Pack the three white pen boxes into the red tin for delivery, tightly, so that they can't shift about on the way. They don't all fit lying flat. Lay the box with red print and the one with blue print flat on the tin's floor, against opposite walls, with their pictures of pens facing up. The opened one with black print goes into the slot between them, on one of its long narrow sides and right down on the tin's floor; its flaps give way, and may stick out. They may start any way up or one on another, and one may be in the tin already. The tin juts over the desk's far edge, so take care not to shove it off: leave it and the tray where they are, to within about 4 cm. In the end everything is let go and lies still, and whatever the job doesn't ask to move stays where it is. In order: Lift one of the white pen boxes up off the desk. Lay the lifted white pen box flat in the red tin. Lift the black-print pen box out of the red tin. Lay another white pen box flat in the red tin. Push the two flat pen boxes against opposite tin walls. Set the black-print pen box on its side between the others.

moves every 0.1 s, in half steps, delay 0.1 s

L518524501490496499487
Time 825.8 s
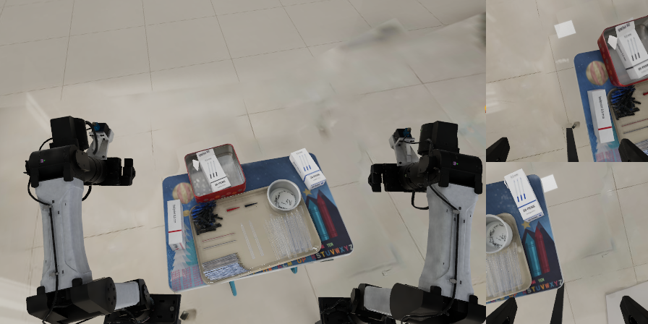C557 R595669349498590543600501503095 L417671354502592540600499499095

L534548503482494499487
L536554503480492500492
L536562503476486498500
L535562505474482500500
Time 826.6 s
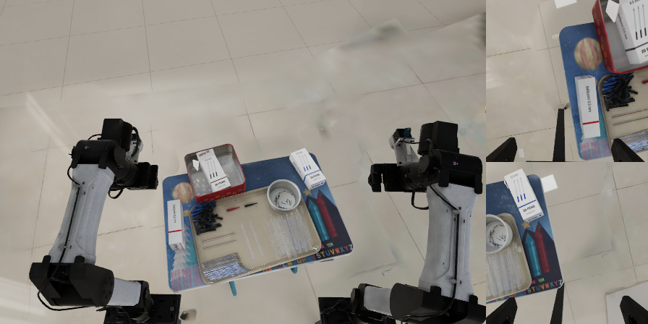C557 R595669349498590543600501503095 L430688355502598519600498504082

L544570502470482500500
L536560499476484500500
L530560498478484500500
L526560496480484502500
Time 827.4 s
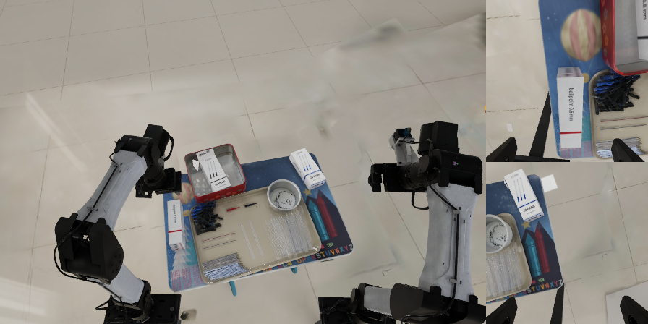C557 R595669349498590543600501503095 L442708358501600497599499513082

L507536489490492501500
L505532490492494501500
L505528492492496501500
L505526490492496501500
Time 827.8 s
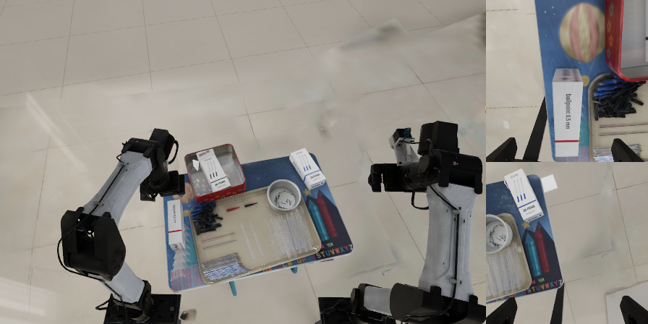C557 R595669349498590543600501503095 L443713357501600496599500516082

L505524490492498501500
L505524488490498501500
L505524488490498501500
L503518488492498501500
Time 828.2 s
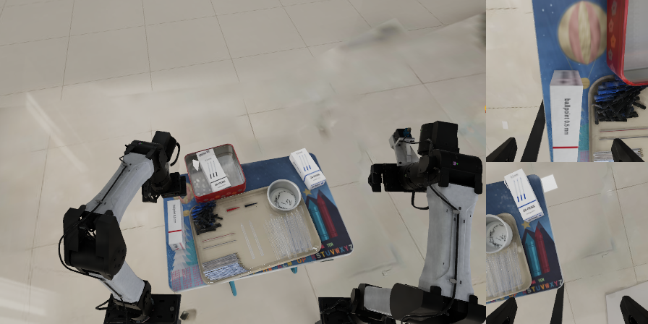C557 R595669349498590543600501503095 L443716358501600495599500516082

L503514488492498501500
L501508488492498501500
L501506486492498501500
L501506486492498501500
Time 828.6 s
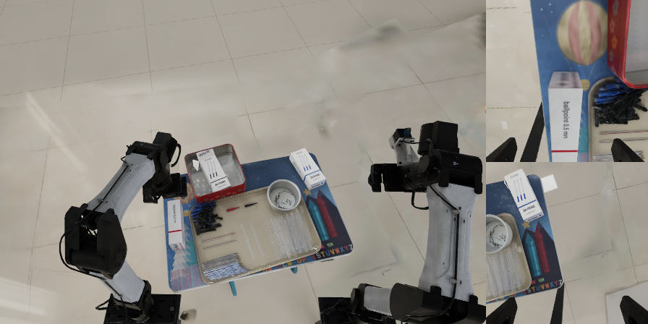C557 R595669349498590543600501503095 L443716358501600495599500517082

L501506486492498501500
L501506486492498501500
L501506486492498501500
L501506486492498501500
L501506486492498501500
L501506486492500501500
L501504488494500500500
L499502490
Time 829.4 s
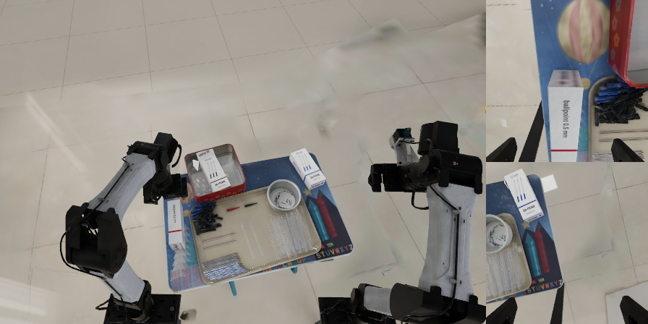C557 R595669349498590543600501503095 L443717357501600494598500517082

L499502492
L499502492
L499502492
L499502492
L500500494
L500500494
L500500494
L500500496
L500500496
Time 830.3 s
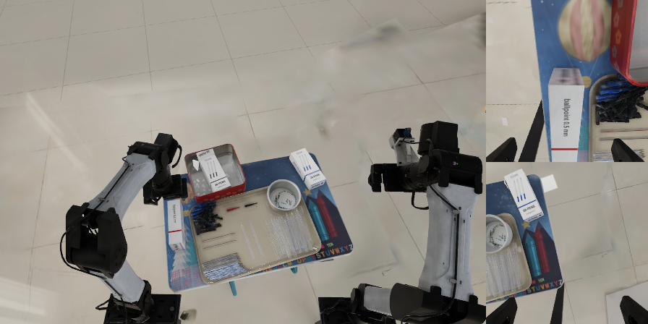C557 R595669349498590543600501503095 L443717356501600493598501517082

L500500496
L500500496
L500500496
R472502506499496510500 L502530496
R445506515500494520500 L502558494
R417508521498490530500 L504568498
R404506524499490536500 L505560510
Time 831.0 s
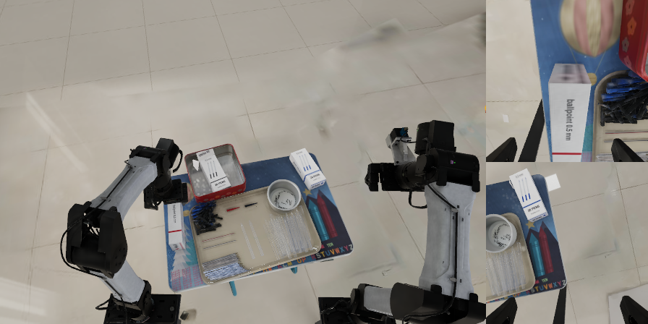C557 R590670350492590542600506506095 L443725352500599487598502517082

R409506521499492536500 L506542522510502497500
R410506523499494536500 L506540524510502497500
R406508524499494538500 L506540520508502497500
R408506524499492536500 L503540518508500497500
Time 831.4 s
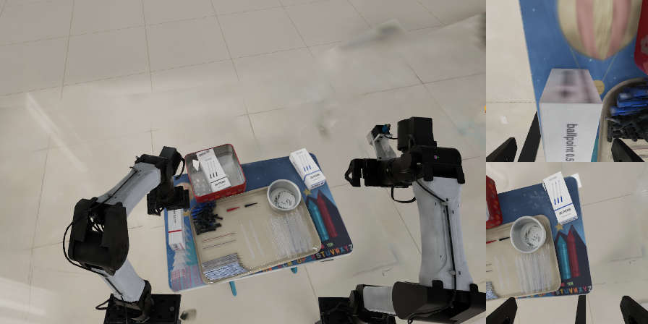C557 R577671354476588541597521512095 L443732353500599488598502517082

R408506524499492538500 L503526516508500497500
R404502526499492540500 L503512516508502497500
R408502526499492538500 L503502516508502497500
R406500528499492538500 L503500512
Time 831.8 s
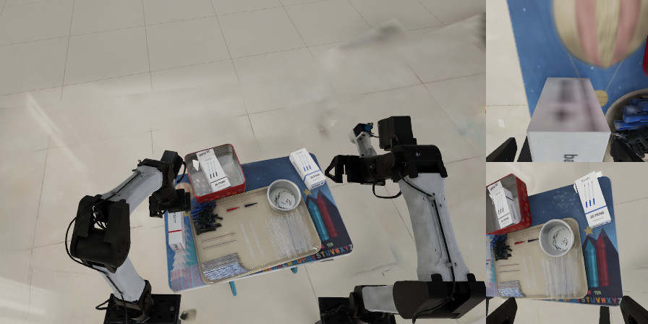C557 R564674357460583538592536516095 L444735354501599490599501517082

R404500530499492540500 L501500510
R406500530499492538500 L501500508
R406504530499492536500 L501500508504500500460
R404506532501492534500 L501500508502500500460
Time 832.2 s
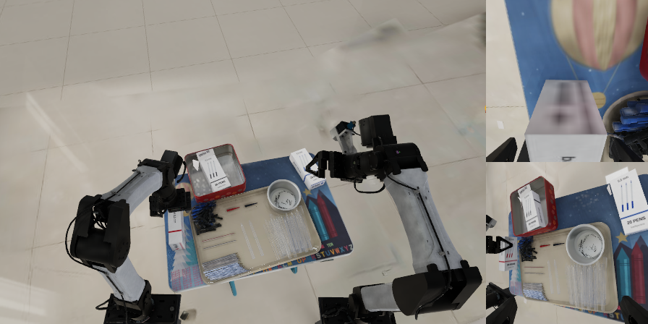C557 R551676361446576535584550519095 L444735354501599490599501517063

R406508530501492534500 L501500508502500500460
R408516532500494530500 L501500508502502500460
R412524533502496524500 L501500508504502500461
R436514525501498518500 L499500508504502500461
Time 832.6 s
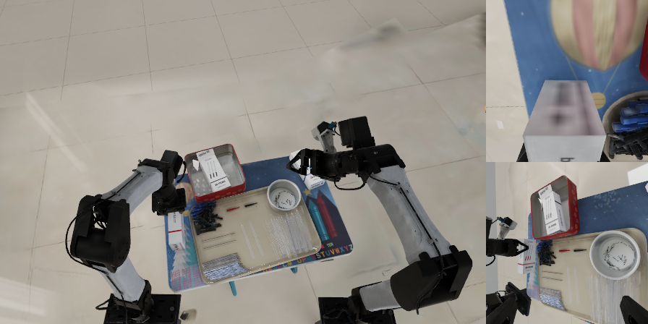C557 R538681365436570532577560522095 L444735354501599490599500517041

R461500517503500514500 L499500508504500500461
R483488513505500510500 L499500508
R489488507505500508500 L498500506
R492492501502498506500 L501470508
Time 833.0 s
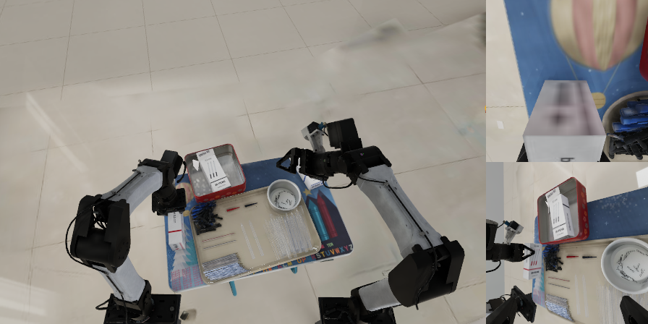C557 R534682367434567533575562522095 L444735354501599490599500517041

R492494499 L501440508
R494494498 L499432508
R494494498 L505414512
R494494498 L509404509506500496490
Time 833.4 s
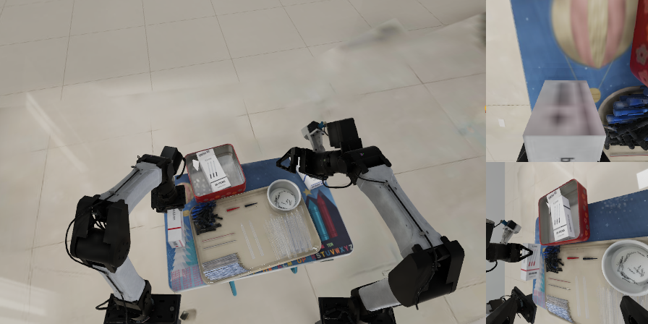C557 R534682368434567533575563522095 L444730355501599490599501517041

R492494497 L513400507506498496490
R492494497 L529402510505496490490
R494496498 L543406509505494484490
R496496498 L555408510504492480490
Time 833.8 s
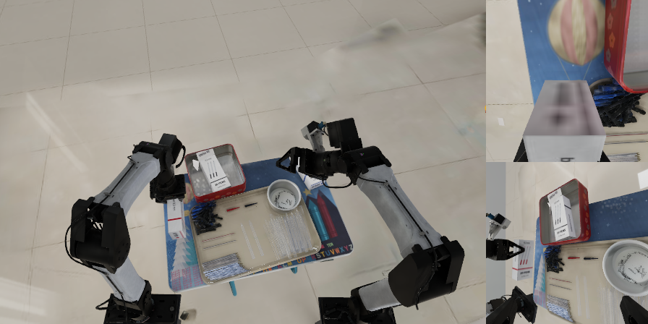C557 R534682368433567533574563523095 L448717359505600492598497518041

R496496498 L541434505503492484490
R496496498 L549448506500492480490
R496496498 L557454509498490476490
R496496498 L574446520500488472490
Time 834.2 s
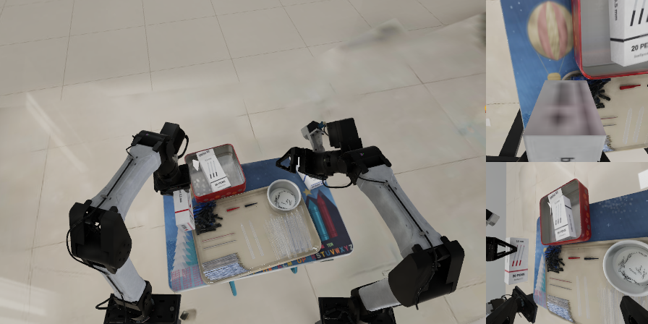C557 R534682368433567533574563523095 L455708360513599493597488522041

R496496498 L562450521502490476490
R496496498 L566456525504488474490
R496498498 L571462528506486471490
L583460539507484467490
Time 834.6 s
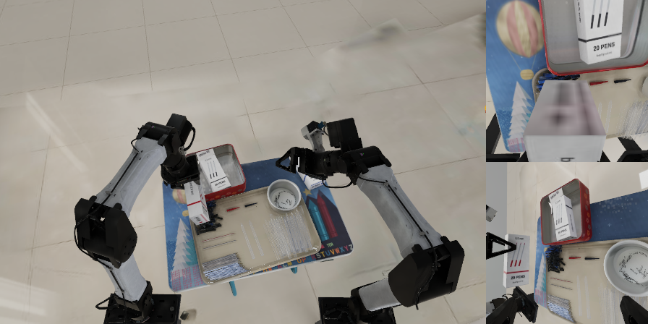C557 R533682368433566533574564523095 L464703364524597495594478527041

L571464536510488471490
L574464544512486469490
L580464548513484467490
L593460555515484463490
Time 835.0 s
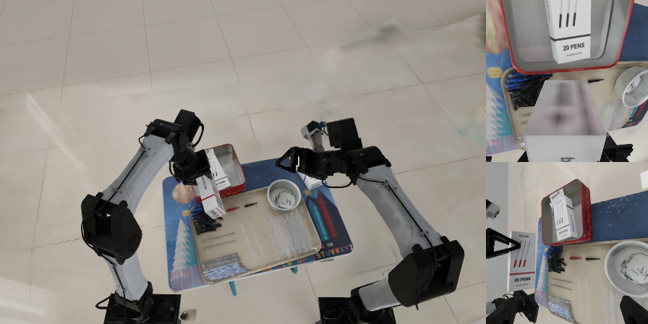C557 R533682368432566533573564523095 L474701368535594497589468533041

L578462550513488467490
L580462550513488465490
L586460551513488463490
L601458554515486459490
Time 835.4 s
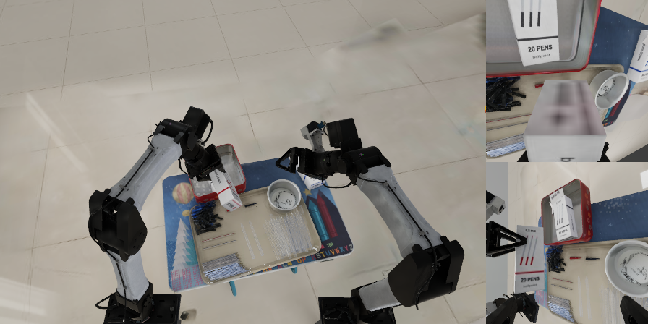C557 R533682368432566533573564523095 L484700372545589501582458538041

L584458545515490465490
L586456545515490463490
L584454545515490461490
L586458543513492461490
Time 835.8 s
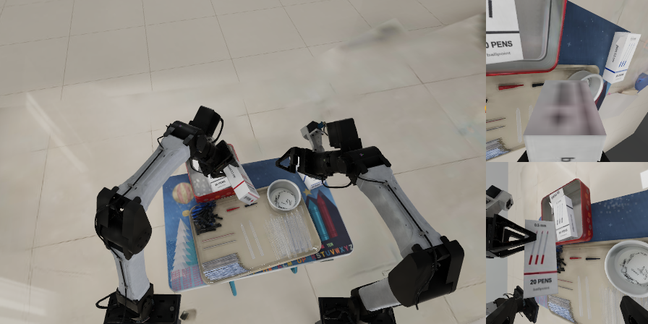C557 R533682368432566533573564523095 L495698377556583506574447542041

L581462538511494463490
L571466532509496465490
L561466529510496469490
L552466526510498473490
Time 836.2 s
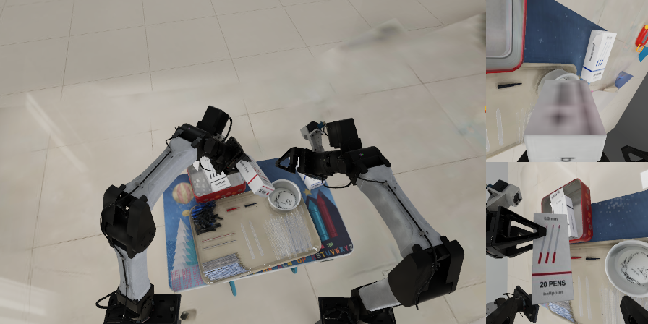C557 R533682368432566533573564523095 L504697380565576509566439544041

L546466524510498475490
L542468521510500477490
L540468519510500479490
L538470519510502479490
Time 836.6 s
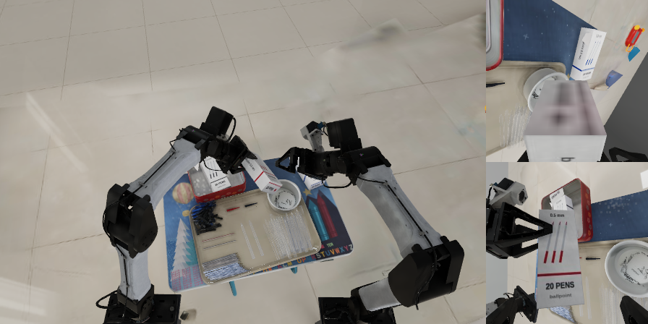C557 R533682367432566533573564523095 L508696381568572510561435546041

L538470519510502479490
L534470517511502481490
L527470516511502483490
L523468514513502485490
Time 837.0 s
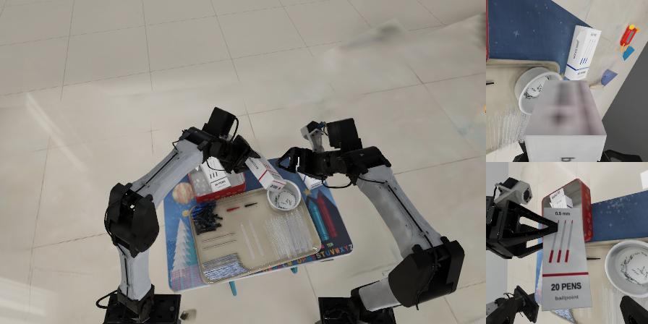C557 R533682367432566533573564523095 L510696382571570511559434546041

L519468512513504487490
L517468513511504487490
L517466513513504487490
L517466513513504487490
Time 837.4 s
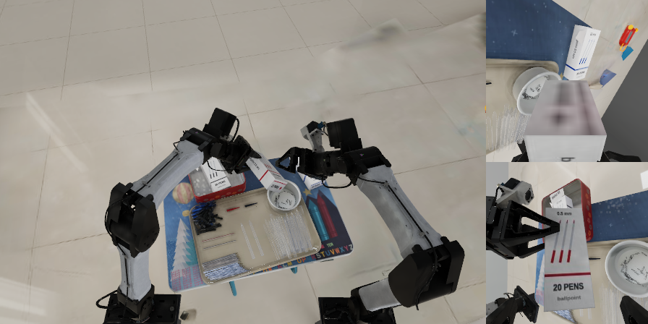C557 R533682367432566533573564523095 L511696382571570511558433547041

L517466513513504487490
L517468513511504487490
L517468513511504487490
L515470511511504489490
L513472511511502491490
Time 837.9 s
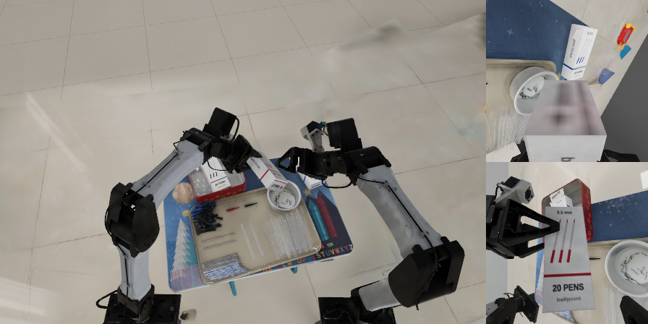C557 R533682367432566533573564523095 L511696382572568511557432546041

L513474511509502491490
L511474511509502491490
L511474509509502491490
L511474509509502491490
L511474509509502491490
L511474509509502491490
L511474509509502491490
L511476507509502493490
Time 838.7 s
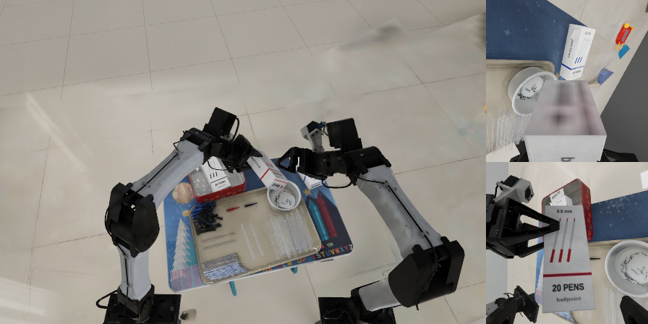C557 R533682367432566533573564523095 L512695383573567512557431545041

L506480505507502493490
L504484504506502496490
L502486502
L500488500
